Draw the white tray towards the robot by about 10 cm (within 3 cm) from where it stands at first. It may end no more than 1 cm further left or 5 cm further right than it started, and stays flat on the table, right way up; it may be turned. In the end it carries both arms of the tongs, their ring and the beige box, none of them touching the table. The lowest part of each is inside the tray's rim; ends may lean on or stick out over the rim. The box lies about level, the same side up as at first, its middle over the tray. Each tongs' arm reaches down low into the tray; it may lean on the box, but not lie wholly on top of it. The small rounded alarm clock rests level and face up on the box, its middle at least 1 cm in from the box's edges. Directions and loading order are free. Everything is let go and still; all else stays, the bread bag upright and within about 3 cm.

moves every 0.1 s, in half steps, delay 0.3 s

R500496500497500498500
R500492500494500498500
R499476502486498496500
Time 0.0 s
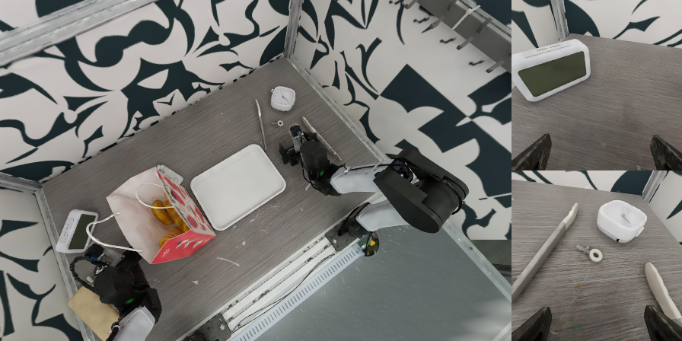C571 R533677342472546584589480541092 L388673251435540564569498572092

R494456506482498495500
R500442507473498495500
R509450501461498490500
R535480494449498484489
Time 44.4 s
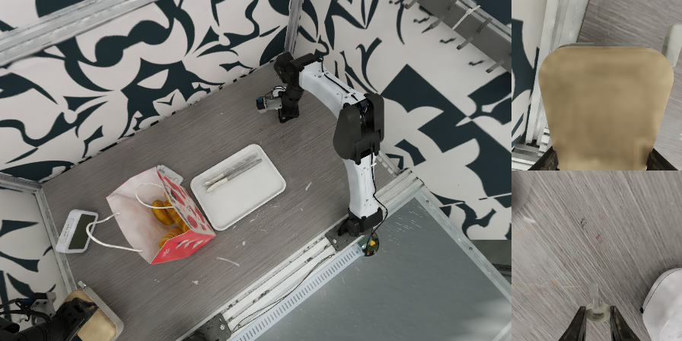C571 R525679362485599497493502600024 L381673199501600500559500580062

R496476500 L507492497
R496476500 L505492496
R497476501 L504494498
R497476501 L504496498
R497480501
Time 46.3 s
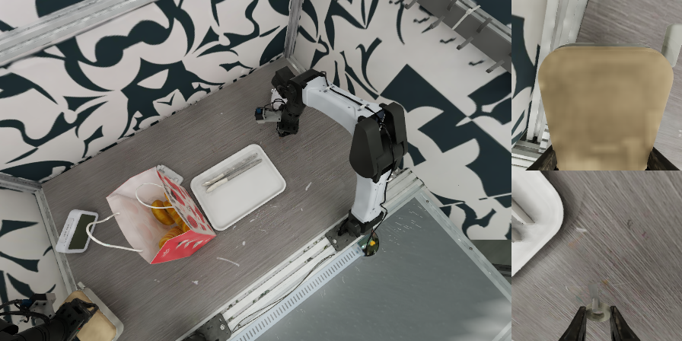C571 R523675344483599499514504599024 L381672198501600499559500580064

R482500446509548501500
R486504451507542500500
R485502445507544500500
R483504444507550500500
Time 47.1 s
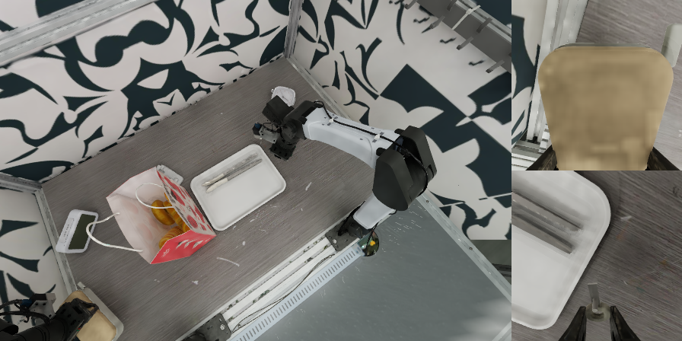C571 R519675321486599505549502587024 L381672198501600499559500580064

R488506445507546500500
R486506444507550500500
R492508460507544500500
R493512458507542500500
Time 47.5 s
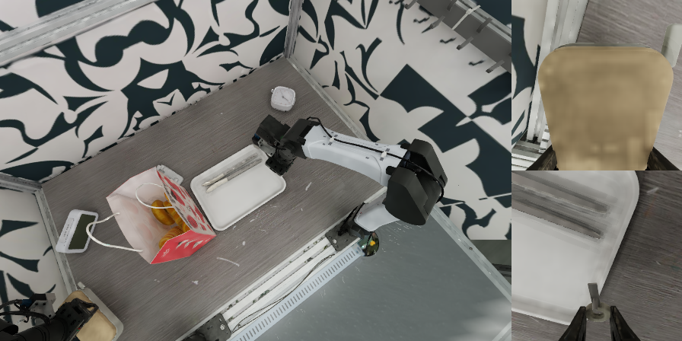C571 R517675310488599507563502577024 L381672198501600499559500580064

R494518461507544500500
R495540466507536500500
R492558471507524500500
R495564492509518501500
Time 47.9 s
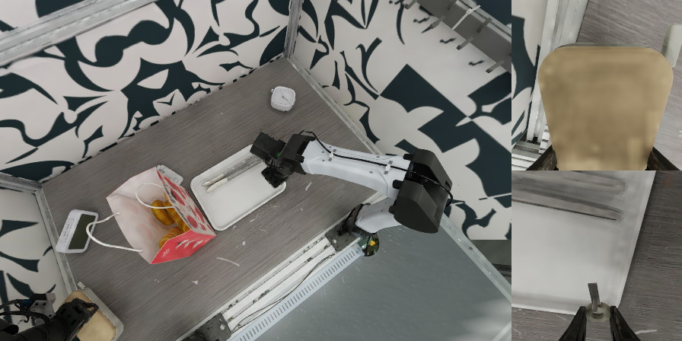C571 R516676301491599510576501565024 L381672198501600499559500580064

R494564506511512502500
R490554512511508502500
R491546514509506501500
R493532512507504500514
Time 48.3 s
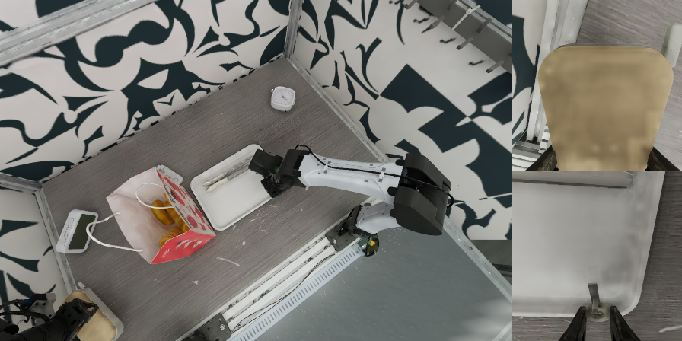C571 R516682296492599510581501558024 L381672198501600499559500580064

R494524510507504500514
R499522509507504497509
R503524507505502496500
R504514505505502496500
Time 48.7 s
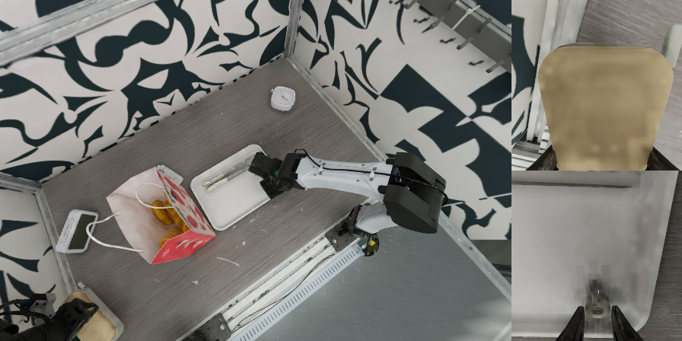C571 R515685297490599512582501557036 L381672198501600499559500580064

R504504505505502496500
R496480500505502496500
R487458494505502496500
R464454482500502493505
R455464474495504490505
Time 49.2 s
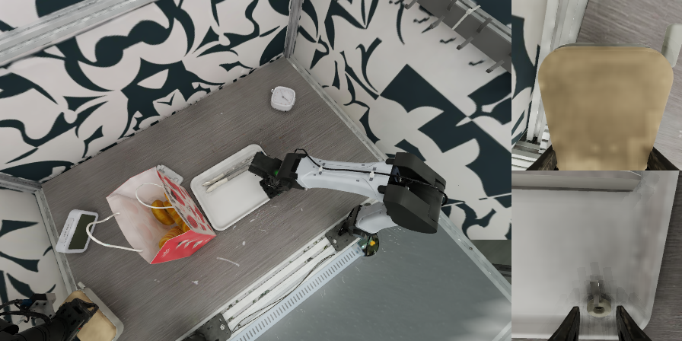C571 R515685297491599511582501557037 L381672198501600499559500580064

R462486471491504485500
R477514469487506480500
R489524469487506480500
R489522472489506484500
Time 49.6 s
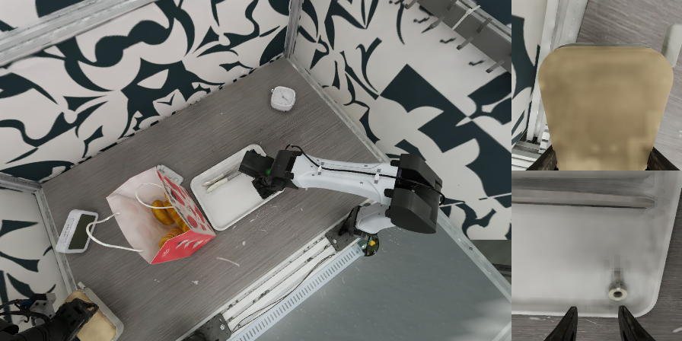C571 R506676294490599510582502558041 L381672198501600499559500580064

R488516478491504487500
R487516483494504491500
R488518485494502491500
R488518485495502490500
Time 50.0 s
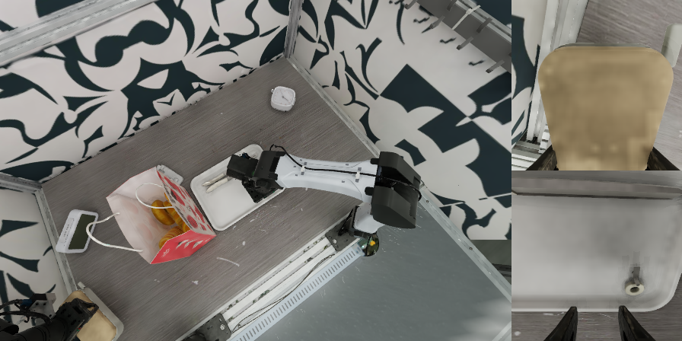C571 R504677290497600504582500557041 L381672198501600499559500580064

R486518484495502490500
R488518485496502491500
R495518490498502492500
R500518493500502493500
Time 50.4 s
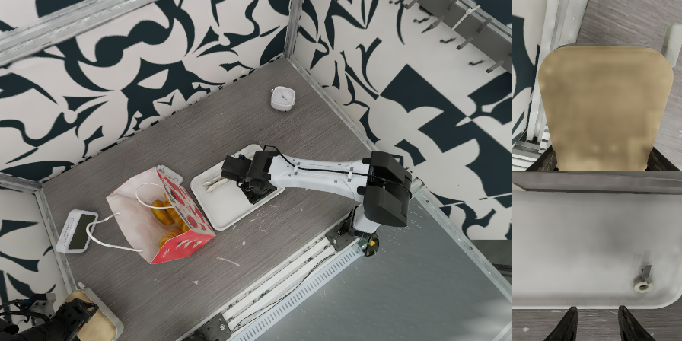C571 R501677289498600501583501556041 L381672198501600499559500580064

R500518496500502493500
R500518496
R498518496
R498518496
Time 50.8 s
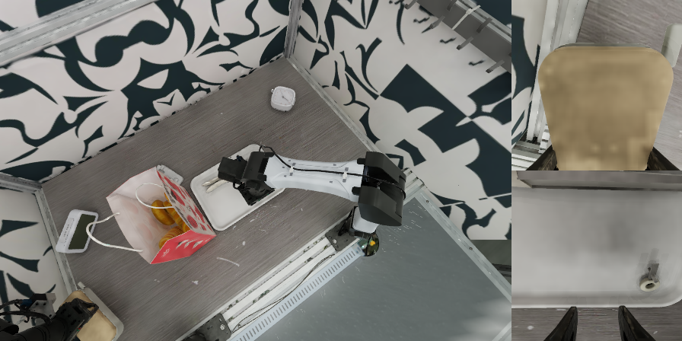C571 R501677288499600500583500556041 L381672198501600499559500580064

R498518496
R498518496
R499518497
R499518497
R498518496
R499518497
R499518497
R499518497
R498518496
R498518496
R498516499
R497512501
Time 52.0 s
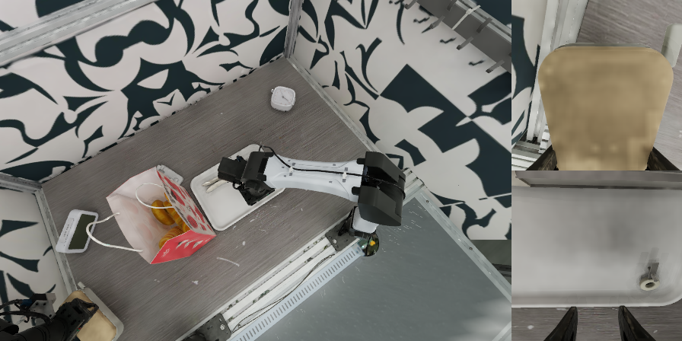C571 R501677288500600500583500556041 L381672198501600499559500580064

R497510501
R497510501
R499510502
R499510502
R500510500
R498508499
R498508499
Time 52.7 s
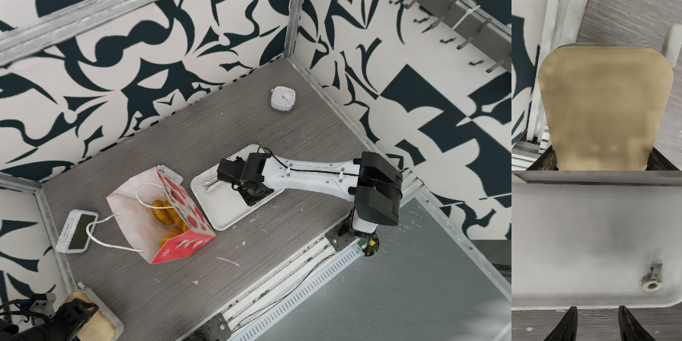C571 R501678287501600500583499556041 L381672198501600499559500580064

R496518500
R493528500
R491548499
R491562499
R496560500
R500552500
R497534501 L503500499500504500500
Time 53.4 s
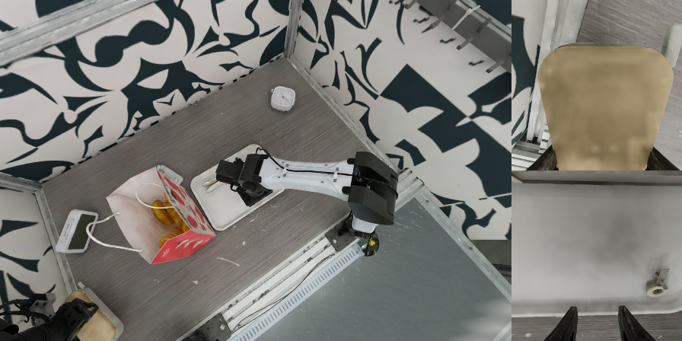C571 R500682287502600500583499556041 L381672198501600499559500580064

R497524501 L507500497500508500500
R505518496 L515498495500520500500
R513518491 L520496494500528500500
R523518482 L528492494502540501500
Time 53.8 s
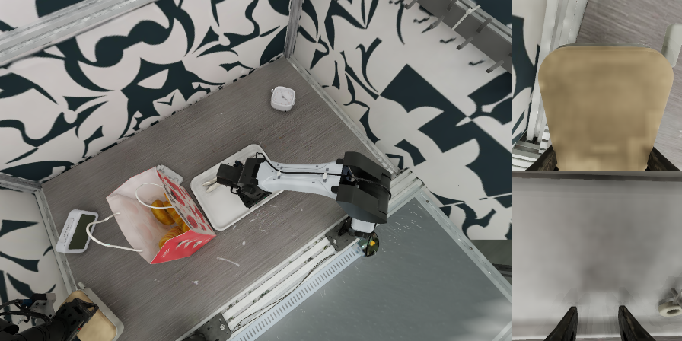C571 R499686287501600500583499556041 L382672198501600499560500580064

R529512473 L530490493502548504500
R541506462 L536490492502554504500
R554504449 L536492492502558504500
R564504441 L534492495501560503500
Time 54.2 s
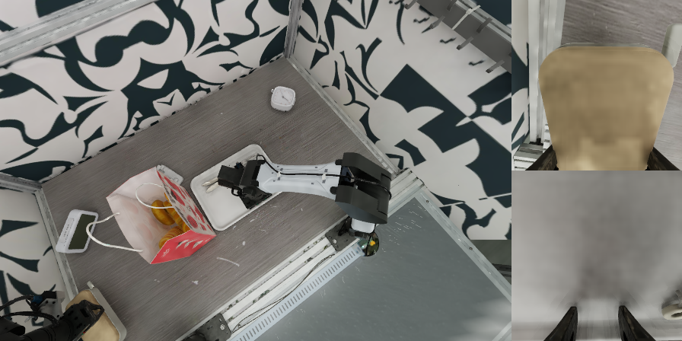C571 R500688286501600500583499555041 L386672197502600499572499570064

R569506440 L534494495501562503500
R569508440 L535496496501562503500
R568506441 L537496497502562501500
R567506443 L538494500502562501500
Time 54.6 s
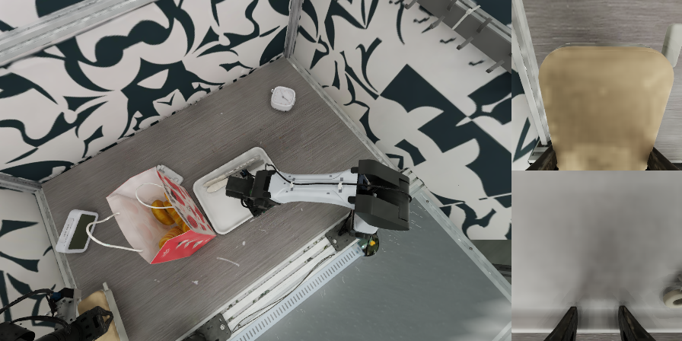C571 R507687278500600501582499557041 L391672196501600499588499548064

R565506446 L538494503502562501500
R556506453 L543496503500562500500
R551506461 L544498502500562500500
R539506472 L547498501499562497500
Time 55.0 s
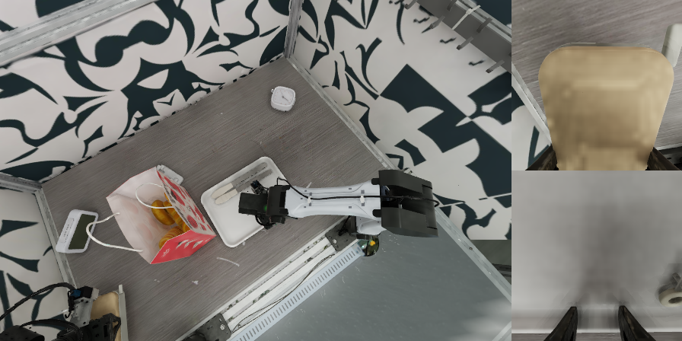C571 R516687269500600501582499557041 L396671195500600499598500522064

R534508479 L547498501499562497500
R525498490 L547498504499562497500
R522488495 L547498504499562497500
R518460505 L547498504498562496500
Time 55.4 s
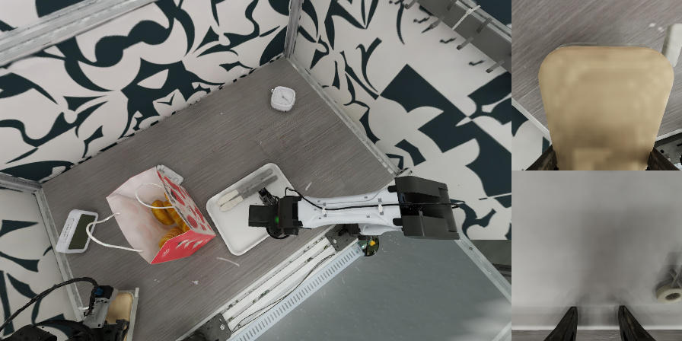C571 R520687264499600501583500556041 L402671196499600500600501493064

R514432511 L547498504498560496500
R507436511 L537500502498546496500
R509442534502496501506 L541500502498542496500
R521452553503492499506 L547500504498544496500
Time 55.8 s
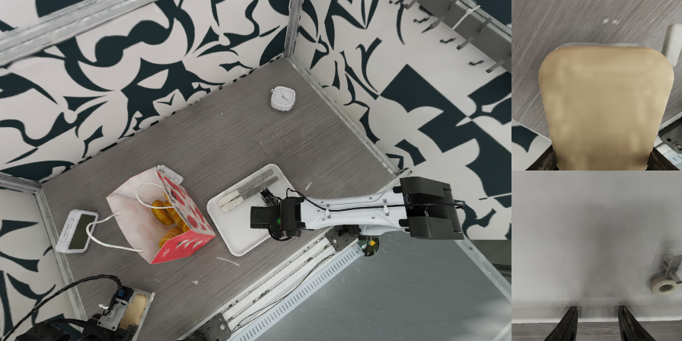C571 R522683264502600500583499556041 L408670198498600500593502464064

R522466547504492498500 L542500505499536494500
R517476556505486503505 L557500510499526494500
R516488565507482504505 L572500517499518494500
R518492584508480505500 L592502523497514493500
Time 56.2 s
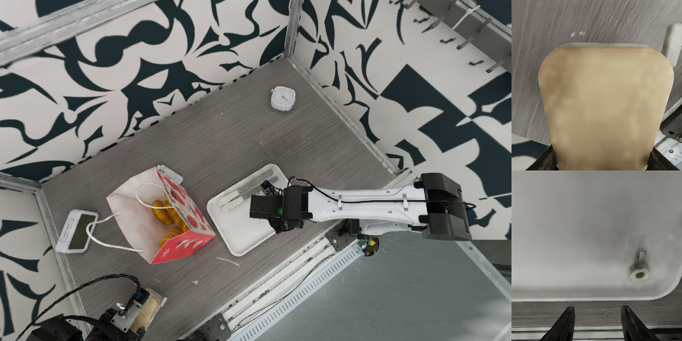C571 R522674270500600500584500554046 L414670200497600501584503446064

R515494566508482505500 L574500514497504493500
R513496565510478506505 L570500516495498492500
R511498573511476509505 L572502522495496492500
R512500590511476509500 L584502532496500495500
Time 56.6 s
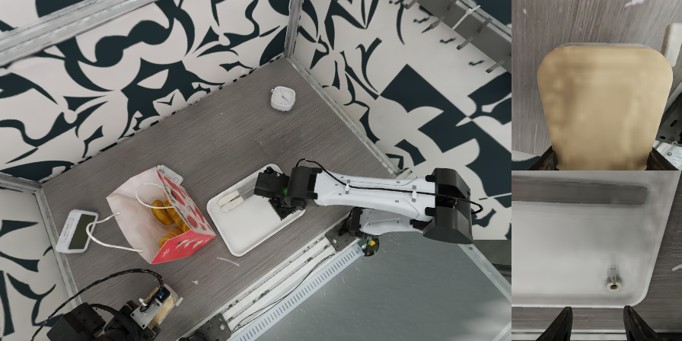C571 R524673281498600501582501557051 L425670205497600502575504434062

R509500572509478508500 L565502520496494495500
R506500570511476509505 L562502522496490495500
R504500576511474509505 L562502530496488495500
R506500591511474512500 L574502540497494498500
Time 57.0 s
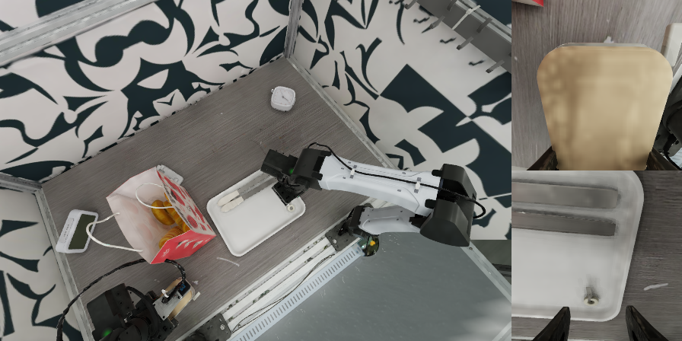C571 R527672292495600503578502562055 L436670210498600502569503428062

R501500574509478508500 L556500535498492499500
R494500572510476511505 L551496542501488498500
R491498577510474511505 L556492554504490500500
R496498592510476514500 L570490565507496500500
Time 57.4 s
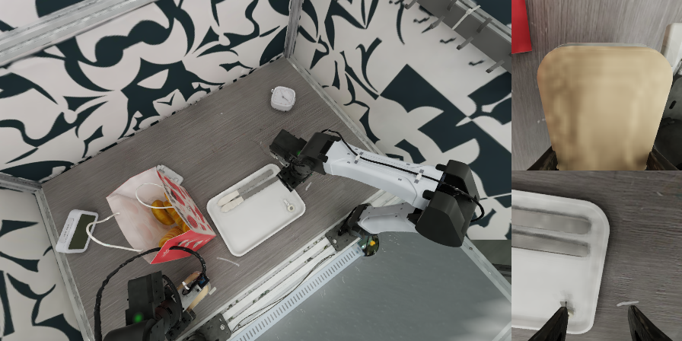C571 R530672304492600506574502568060 L447671214499600499567500425062

R496498578510480511500 L555490556507494500500
R495498575510478511505 L553492555506492499500
R496498578509476513505 L559492556506494499500
R496498592510474514500 L574492563506500499500
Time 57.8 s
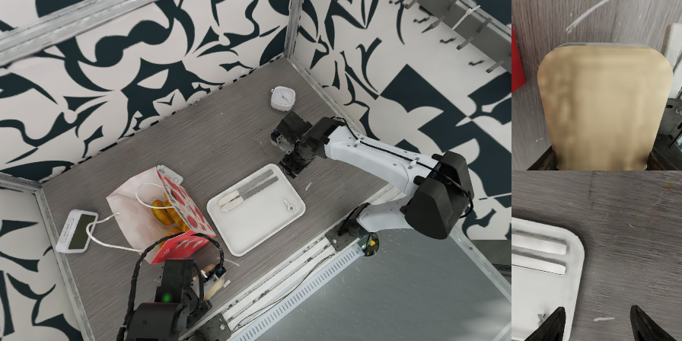C571 R532672315488599508569503573064 L456671220499600497565499424063

R497500576510480511500 L558494554507498497500
R495498575510478511506 L560492555507498497500
R496498578510476511506 L565494555504500498500
R498498593510476514500 L581494563504504498500
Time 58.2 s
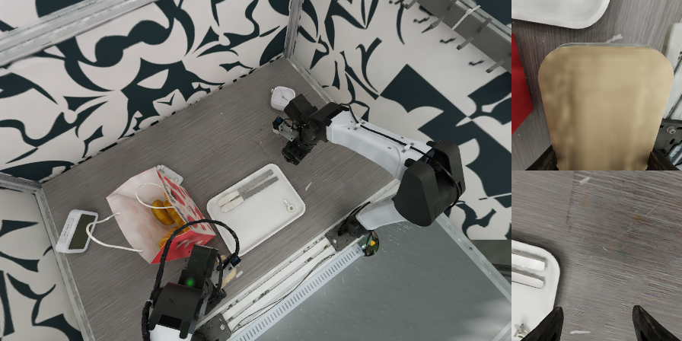C571 R533672327484598509563503578069 L465671227498600498563499422064

R501500574510480511500 L565496551
R499500573510480511505 L561494550504500498500
R500498575509478513505 L564494552504502498500
R499498592510476514500 L576496563504504498500
